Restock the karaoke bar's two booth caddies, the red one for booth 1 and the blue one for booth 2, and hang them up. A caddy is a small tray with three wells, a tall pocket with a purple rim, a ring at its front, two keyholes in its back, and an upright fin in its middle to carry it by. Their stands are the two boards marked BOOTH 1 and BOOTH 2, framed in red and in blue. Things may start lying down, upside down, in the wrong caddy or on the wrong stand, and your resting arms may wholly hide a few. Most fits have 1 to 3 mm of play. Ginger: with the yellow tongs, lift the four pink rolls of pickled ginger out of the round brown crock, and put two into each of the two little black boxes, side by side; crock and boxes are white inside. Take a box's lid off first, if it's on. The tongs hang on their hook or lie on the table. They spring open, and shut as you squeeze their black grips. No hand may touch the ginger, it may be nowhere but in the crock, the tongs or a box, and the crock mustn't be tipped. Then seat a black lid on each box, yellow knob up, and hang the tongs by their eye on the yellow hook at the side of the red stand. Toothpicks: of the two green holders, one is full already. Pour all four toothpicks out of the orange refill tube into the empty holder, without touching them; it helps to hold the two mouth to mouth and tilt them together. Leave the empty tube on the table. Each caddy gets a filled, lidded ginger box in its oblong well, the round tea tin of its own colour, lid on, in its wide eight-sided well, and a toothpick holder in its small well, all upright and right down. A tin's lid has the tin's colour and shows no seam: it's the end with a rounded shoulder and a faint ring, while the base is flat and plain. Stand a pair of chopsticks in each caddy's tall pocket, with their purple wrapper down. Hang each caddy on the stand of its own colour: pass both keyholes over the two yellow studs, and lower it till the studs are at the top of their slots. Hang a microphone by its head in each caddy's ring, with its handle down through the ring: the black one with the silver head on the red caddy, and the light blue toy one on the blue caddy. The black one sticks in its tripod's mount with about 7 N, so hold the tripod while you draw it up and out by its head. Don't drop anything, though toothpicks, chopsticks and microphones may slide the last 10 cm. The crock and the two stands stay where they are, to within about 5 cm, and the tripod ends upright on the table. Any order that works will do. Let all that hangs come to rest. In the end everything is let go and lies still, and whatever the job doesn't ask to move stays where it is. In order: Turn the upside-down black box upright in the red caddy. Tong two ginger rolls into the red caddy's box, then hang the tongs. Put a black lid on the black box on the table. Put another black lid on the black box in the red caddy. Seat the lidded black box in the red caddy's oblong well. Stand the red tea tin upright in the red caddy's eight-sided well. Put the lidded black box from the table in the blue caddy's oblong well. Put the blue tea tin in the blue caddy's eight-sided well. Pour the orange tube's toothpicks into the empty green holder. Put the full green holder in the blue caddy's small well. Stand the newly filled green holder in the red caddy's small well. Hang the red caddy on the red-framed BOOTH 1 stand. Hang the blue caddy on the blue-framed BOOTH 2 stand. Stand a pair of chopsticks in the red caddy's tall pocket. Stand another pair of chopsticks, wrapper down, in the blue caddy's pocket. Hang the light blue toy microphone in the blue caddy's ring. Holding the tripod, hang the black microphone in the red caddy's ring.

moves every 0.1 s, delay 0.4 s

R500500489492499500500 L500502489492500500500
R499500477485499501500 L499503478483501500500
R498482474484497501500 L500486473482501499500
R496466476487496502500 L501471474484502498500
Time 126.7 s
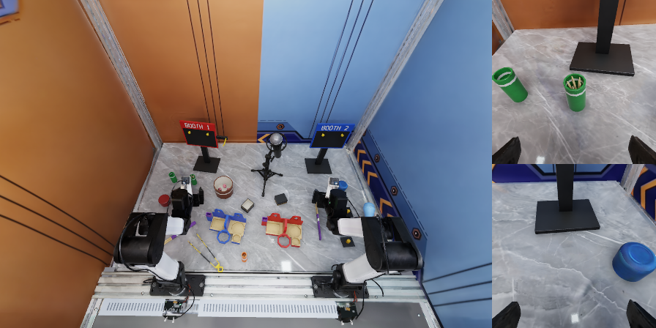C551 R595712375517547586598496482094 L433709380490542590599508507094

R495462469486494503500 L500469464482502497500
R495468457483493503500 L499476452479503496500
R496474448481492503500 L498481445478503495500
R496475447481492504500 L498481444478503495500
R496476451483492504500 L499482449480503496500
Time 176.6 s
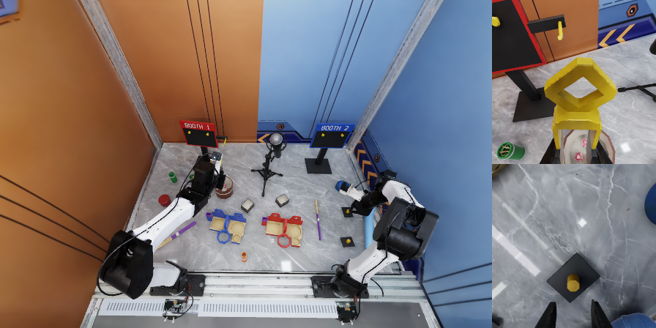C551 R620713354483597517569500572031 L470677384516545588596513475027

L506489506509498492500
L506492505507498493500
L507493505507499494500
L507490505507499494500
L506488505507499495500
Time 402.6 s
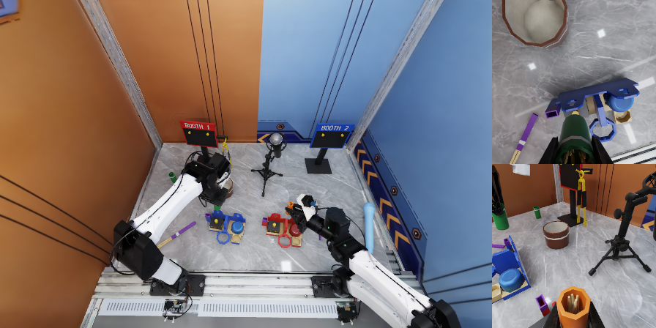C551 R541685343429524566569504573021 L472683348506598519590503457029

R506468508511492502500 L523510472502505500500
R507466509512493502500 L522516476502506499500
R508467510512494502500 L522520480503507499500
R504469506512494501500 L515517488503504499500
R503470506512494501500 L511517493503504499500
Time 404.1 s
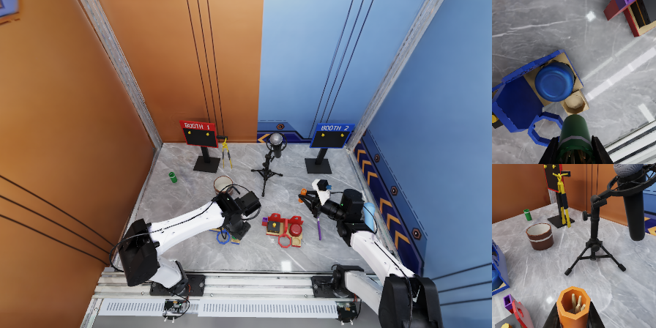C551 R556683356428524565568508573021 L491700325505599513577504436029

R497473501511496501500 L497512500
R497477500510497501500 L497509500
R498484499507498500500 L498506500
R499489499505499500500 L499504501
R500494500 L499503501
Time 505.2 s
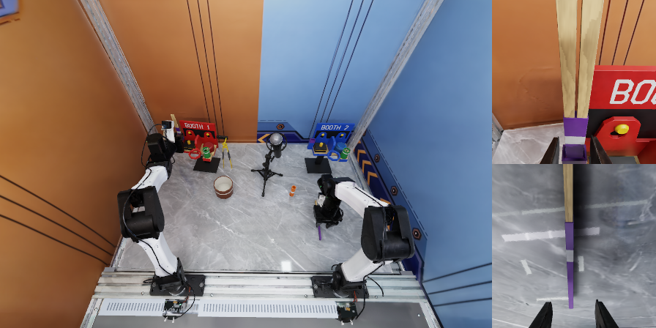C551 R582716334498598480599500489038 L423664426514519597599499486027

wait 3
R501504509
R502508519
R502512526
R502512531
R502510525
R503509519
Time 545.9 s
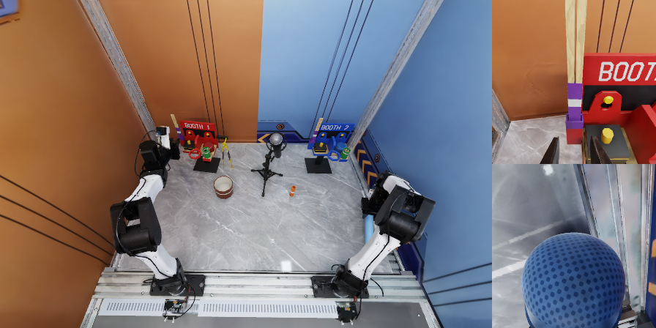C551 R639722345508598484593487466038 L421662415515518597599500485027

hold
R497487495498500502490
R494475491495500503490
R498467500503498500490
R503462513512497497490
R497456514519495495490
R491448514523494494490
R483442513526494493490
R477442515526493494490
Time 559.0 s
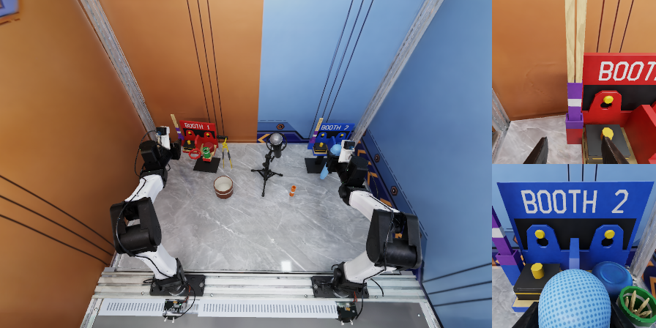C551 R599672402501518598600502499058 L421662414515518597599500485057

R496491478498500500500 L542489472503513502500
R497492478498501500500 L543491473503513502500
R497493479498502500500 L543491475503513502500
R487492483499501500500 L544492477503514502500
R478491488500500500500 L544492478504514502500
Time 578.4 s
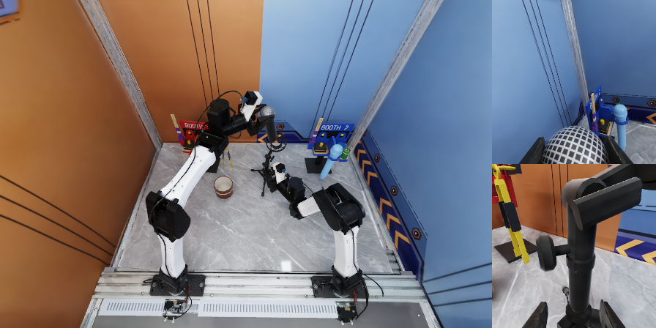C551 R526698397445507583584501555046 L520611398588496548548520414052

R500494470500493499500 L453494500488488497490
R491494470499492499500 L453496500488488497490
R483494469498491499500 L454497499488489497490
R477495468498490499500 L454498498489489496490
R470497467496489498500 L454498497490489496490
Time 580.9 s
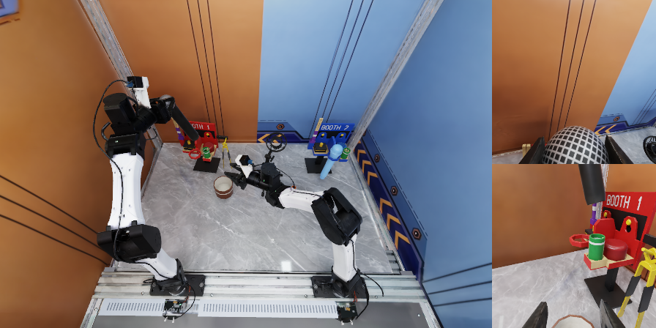C551 R480673381410502543543499590046 L432603404532508594593479470052

R494513512496496497500 L489505497499494495490
R495515510496497497500 L490504497500494496490
R496516509495497496500 L492504497500494496490
R496516508495497496500 L494503497500495496490
R497515508496497496500 L498503496500496497490
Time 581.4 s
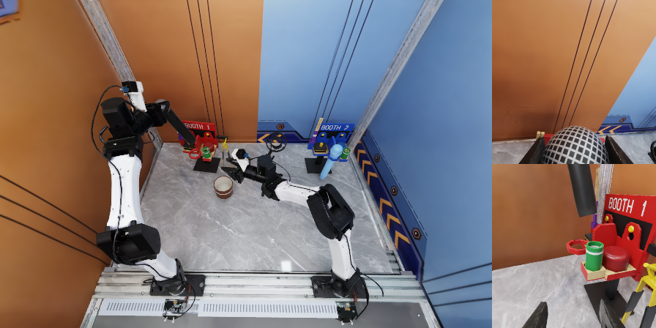C551 R476671387408502539539499592046 L426608404525511596594473478052

R498515508496498497500 L501502496500498497490
R498515509496498497500 L503503496
R498516508496498497500 L504502496
R499516506496498497500 L504500496
R500517504496499497500 L505498496
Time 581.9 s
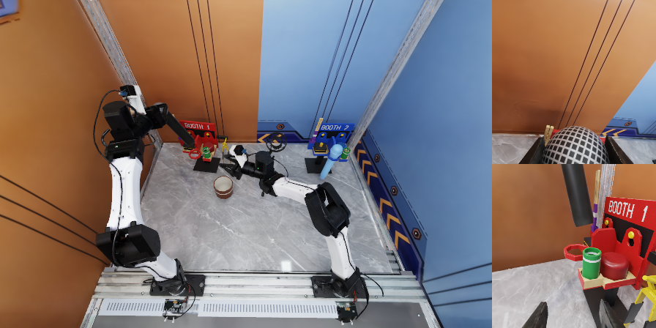C551 R474669390407502537537498593046 L423611404519513597594470485052

R501518503496499497500 L504496496
R501517503496499497500 L504496496
R501517503496499497500 L504497496
R501517503496499497500 L504497496
R501516503496499497500 L504497497
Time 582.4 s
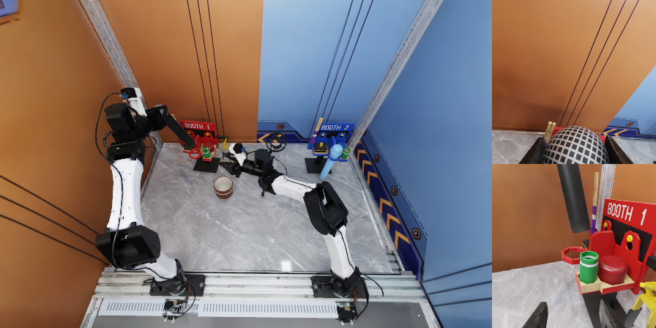C551 R473669392407502536536498593046 L423613404518513597594469487052

R500510501498499498500 L502498498
R500504500
R499498499
R499497499
R500497500
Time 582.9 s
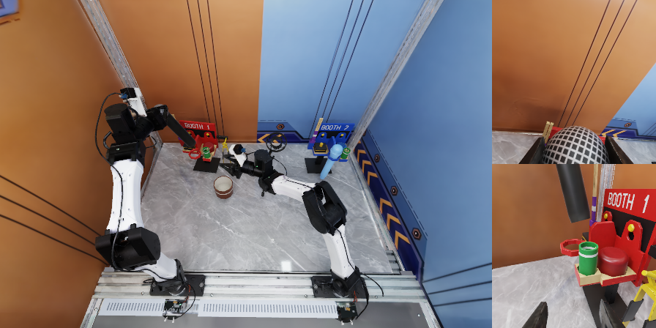C551 R474673392407505536536500593046 L423612403518512598594468486052

hold
hold
L500505501497500499490
L499510501495501499490
L501514502495501499490
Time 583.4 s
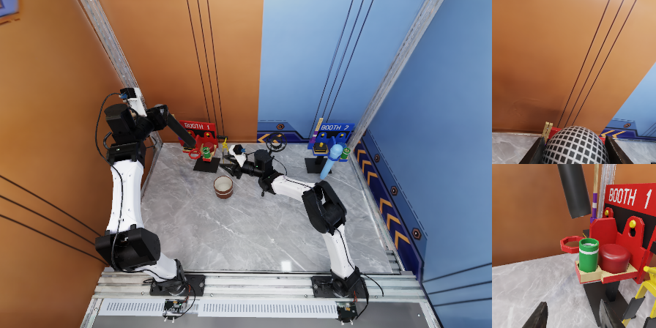C551 R474674392407506535535500594046 L423612403518512598594468486052

L503519502495501499490
L505523503495501499490
L504524502495501499490
L502514500
L500504498
L499499497
L500498497
L501500498
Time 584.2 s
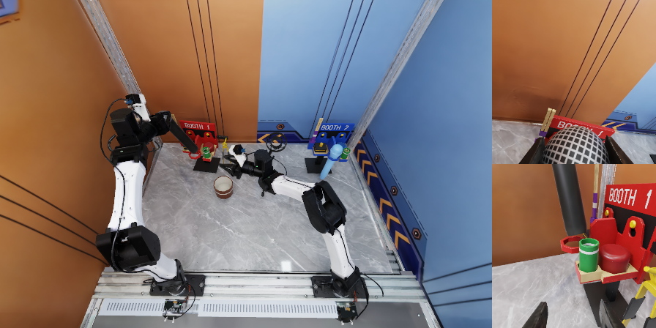C551 R474674392407506535535500594046 L424620404519518596593465488052

L500501499
L500503498
L499502498501501502490
L497501497
L495500497
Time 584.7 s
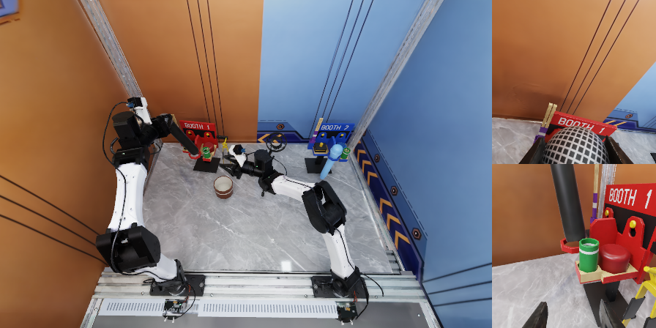C551 R474674392407506535535500594046 L424623404519518596593465488052

L496501498500500503490
L498501498500500504490
L501500499500500504490
L502500499500500505490
L502500499499500506490
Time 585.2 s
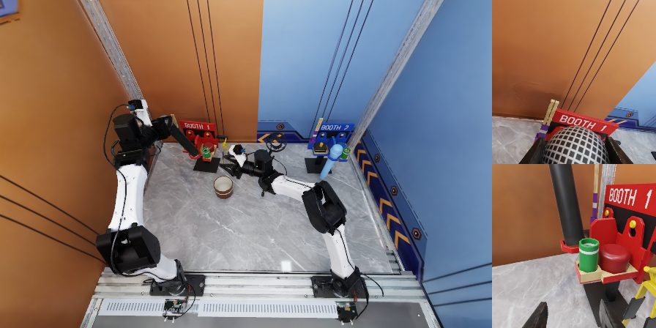C551 R474674392407506535535500594046 L424624404520519596593465488052

L502500499499499507490
L502501500498499507490
L501501500498498507490
L501501500497497508490
L501501501497496509490
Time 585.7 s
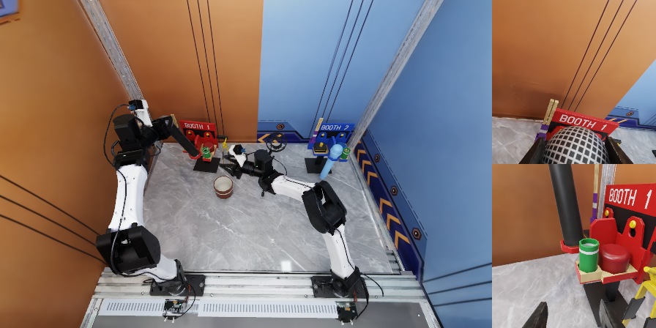C551 R474674392407506535535500594046 L424625404520519596593467487052

L504501502497497510490
L505502503496497510490
L502503502497497509490
L502503503497497508490
L502505504496497507490
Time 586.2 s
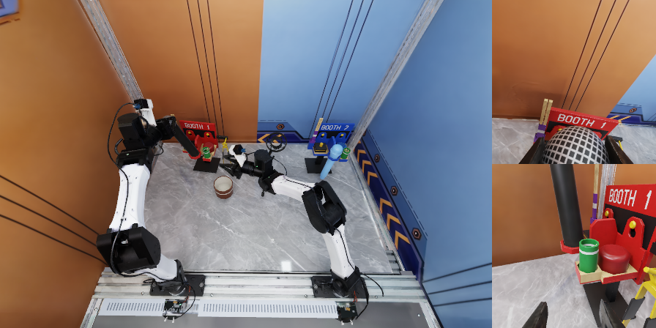C551 R474673392407505535535500594046 L427625404520520596595472487052

L503504504496498507490
L503504504497498506490
L503505505497499505490
L504506506496499505490
L502506506497500504490
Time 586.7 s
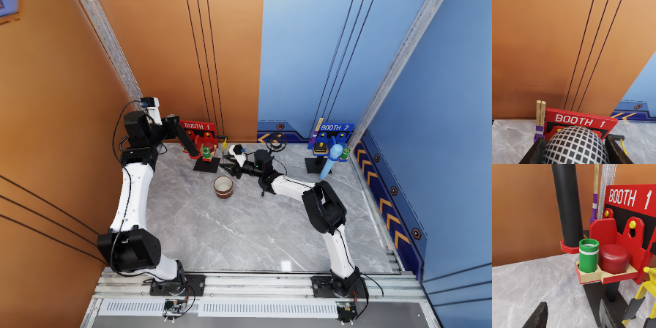C551 R474673392407505535535500594046 L431624404517522596597479487052

L501505506497499503490
L499507505497499502490
L498507505497499502490
L498507505497500502490
L499507505497500502490
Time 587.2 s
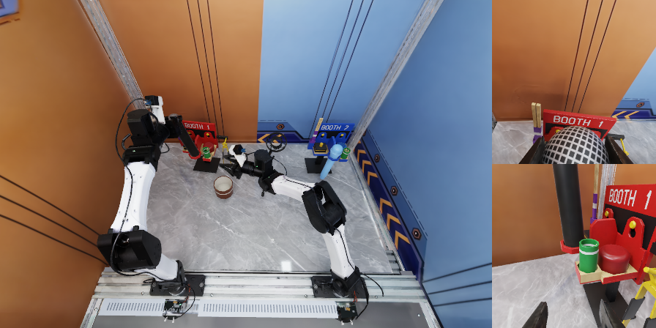C551 R474673392407505535535500594046 L433623404516523596598483487052

L499506504497500502490
L498505503
L498503501
L498502500
L499502500
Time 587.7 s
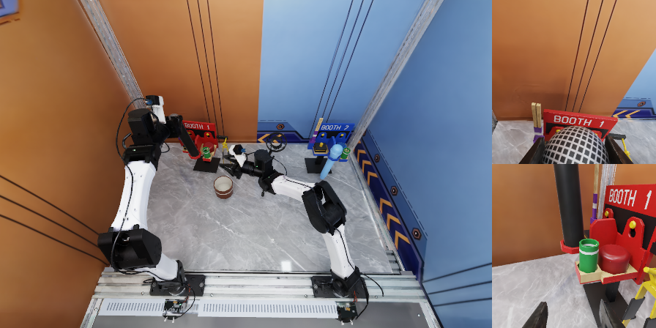C551 R474673392407505535535500594046 L433624405516524596598483488052

L498502500
L498502500
L498502500
L498501500
L498501500
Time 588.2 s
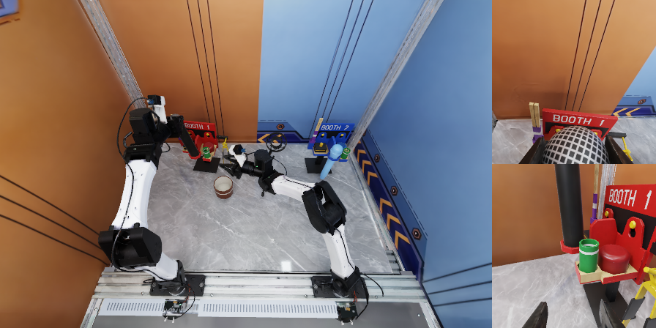C551 R474673392407505535535500594046 L434624405517525595598484487052

L498501500
L498501500
L498501500
L503507502499498506490
L508512504499496511490
L512515505498497512490
L511517505498497510490
L507516504498498506490
L504515504498498504490
L502512503499498503490
L501511503499498503490
L502511503499498503490
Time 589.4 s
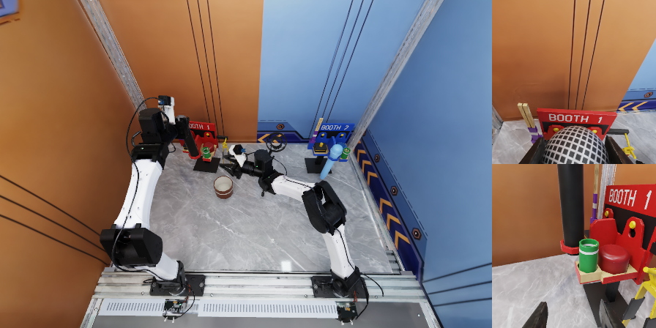C551 R474673392407505535535500594046 L439626406514528595599494487052

L502511503499498503490
L502511503499498503490
L501512504499498503490
L502511504
L502510504
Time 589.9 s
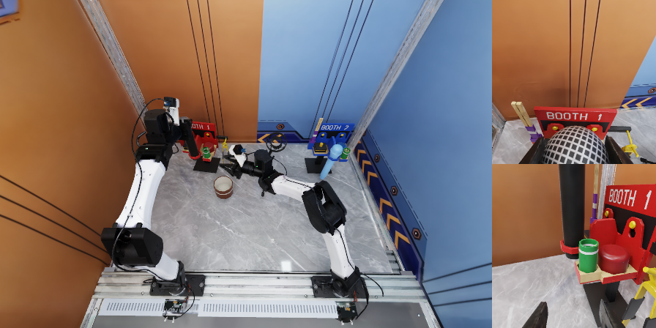C551 R474673392407505535535500594046 L441628406513529595599498487052

L501511504
L500511503
L499512503
L499512502
L499511502
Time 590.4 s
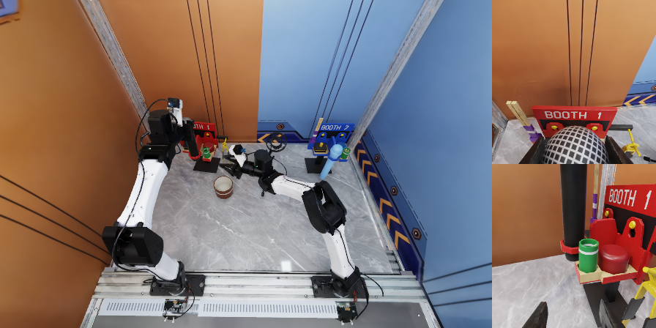C551 R474673392407505535535500594046 L442630407511530595599501488052

L499509502
L500507501
L500507501
L500507500503500499490
L500507500503500499490
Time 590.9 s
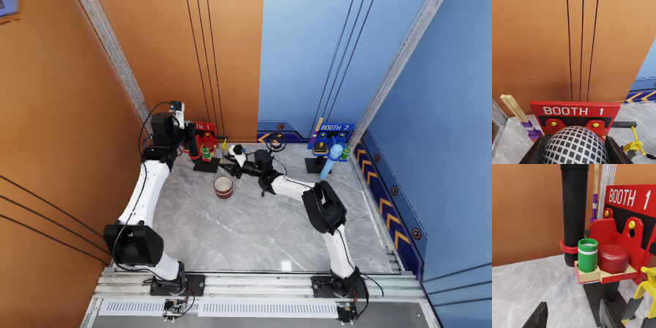C551 R474673392407505535535500594046 L442634407511532594599502488052

L500505500504500498490
L500503499505500498490
L500504499506500498490
L500503499507500497490
L501502498508500497490
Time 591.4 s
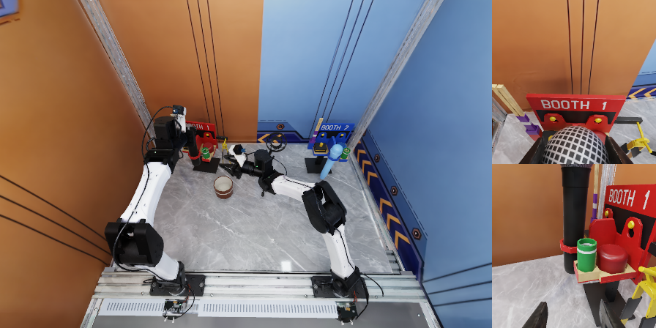C551 R474673392407505535535500594046 L442639408510534593599503488052

L501499498509500497490
L501499498509500497490
L502499498510500496490
L502502498510501496490
L503504498510501496490
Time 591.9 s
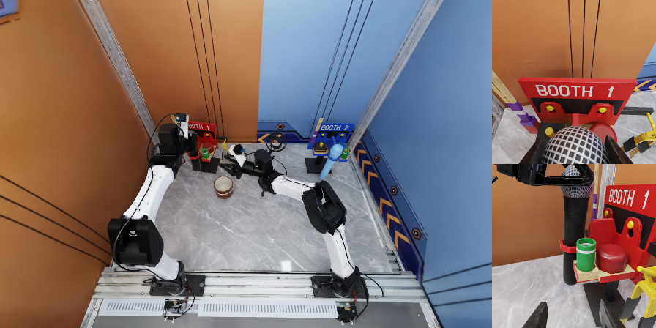C551 R474673392407505535535500594046 L442649409509536593599504488052

L503505498510501496490
L504503499509501496490
L504496499509501496490
L504494500509502496490
L505497500508502496490
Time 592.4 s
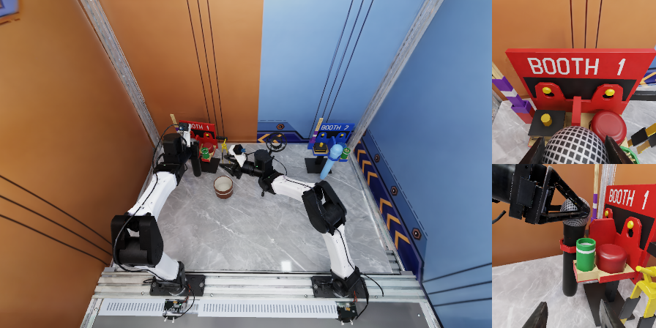C551 R474673392407505535535500594046 L441660408508537593599505489052

L505497500507502496490
L506498500506502495490
L505498500506502495490
L505501500505502495490
L505500500505502495490
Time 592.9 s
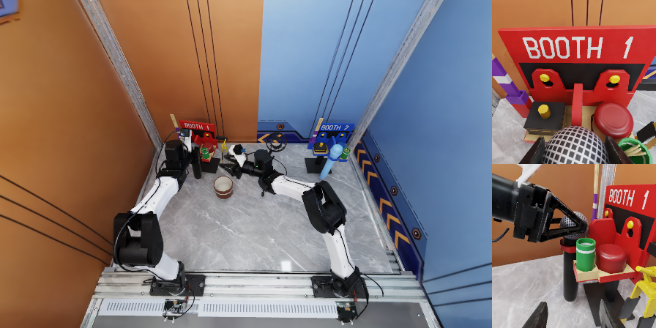C551 R474673392407505535535500594046 L441665408508535593599505490052

L506500501504502495490
L506502500503502495490
L506504500503502496490
L506504500503502495490
L506501500503502495490
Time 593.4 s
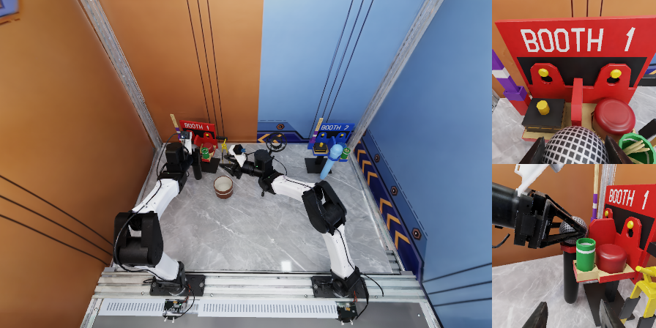C551 R474673392407505535535500594046 L441667407508534594599505490052

L506499500503502495490
L506499500503502495490
L506499500503502495490
L506499500503502495490
L506499500502502496490
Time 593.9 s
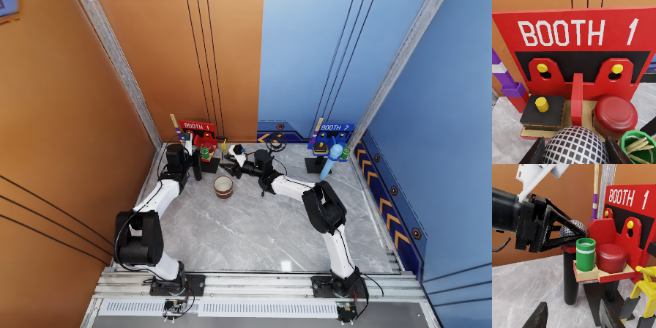C551 R474673392407505535535500594046 L441669407508534594599505490052

L505498500502502497490
L505499500501502497490
L505499500
L504499500
L503500500
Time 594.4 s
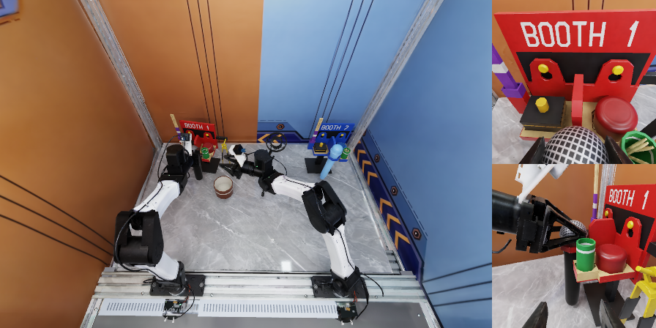C551 R474673392407505535535500594046 L441669407508532594599504491052

L502500500
hold
hold
hold
L501500500500500501514
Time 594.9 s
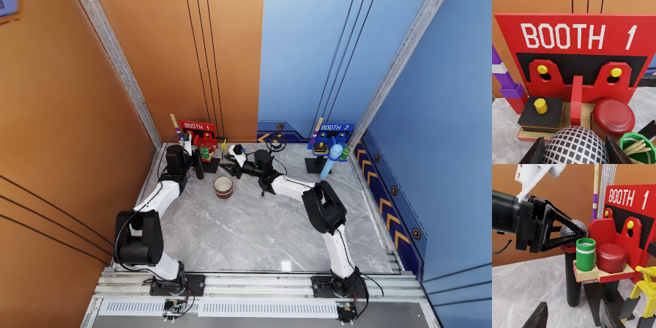C551 R474673392407505535535500594046 L441668407509531595599502490052

L501500500500500501509
L501500500500500501507
hold
L498502499
L499502499
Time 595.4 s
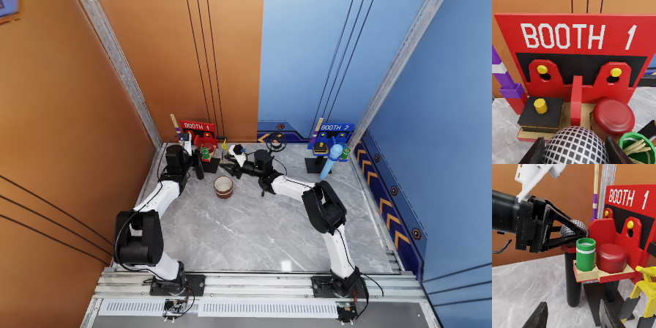C551 R474673392407505535535500594046 L441668408510531595599501489057

L499502499
L499502499
L499502499
L499502499
L499502499
L499502499
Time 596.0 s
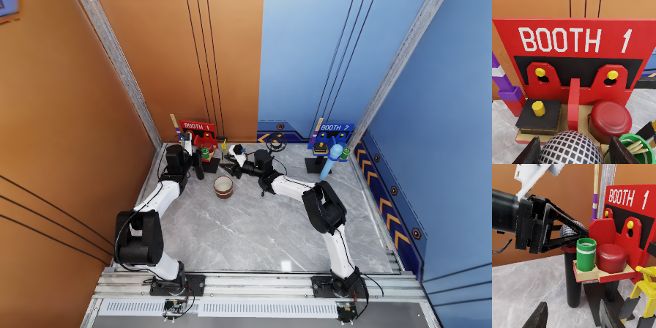C551 R474673392407505535535500594046 L442668408510530595599501489060

L499502499
hold
hold
hold
hold
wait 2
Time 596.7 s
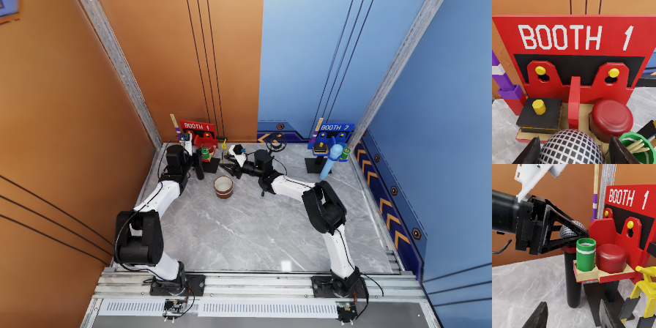C551 R474673392407505535535500594046 L442668407509531595599502489060

R514503497498506497500 L498498495499500499500
R529506494497512493500 L497497489
R533506493497513493500 L496497487
R537501492497514492500 L498494483499501499500
R539503491496514492500 L497493482
R544512487493515490500 L496491480499500499500
R533513491494511492500 L496493485
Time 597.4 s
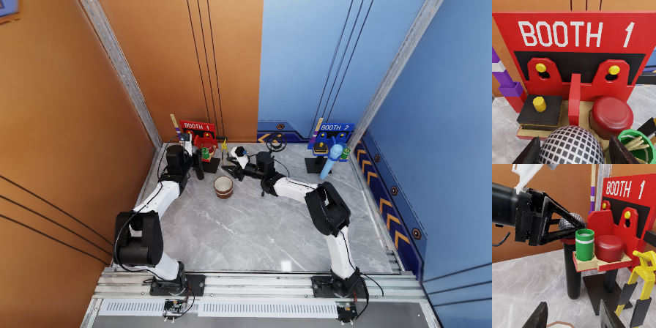C551 R478675390408509539539501592046 L441669406509532594599502490060

R533513490494511492500 L495498481496500500500
R535515488493512491500 L494505477492499500500
R543519483491513490500 L493509471489499500500
R533513488494511492500 L495507477492499500500
R534512488494511492500 L494506472491499500500
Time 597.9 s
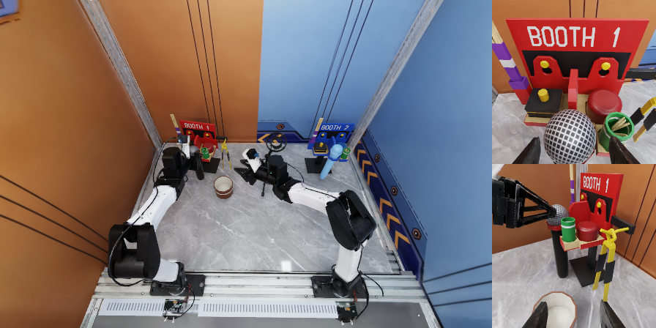C551 R492672385416517552553501585046 L441665400510533594599502489060

R537516486492512491500 L493506467490498501500
R544521481490513490500 L491504460488498501500
R535517486492510492500 L493503468491498501500
R535516486492510492500 L491510466490498501500
R537519485490511491500 L491517463488498501500
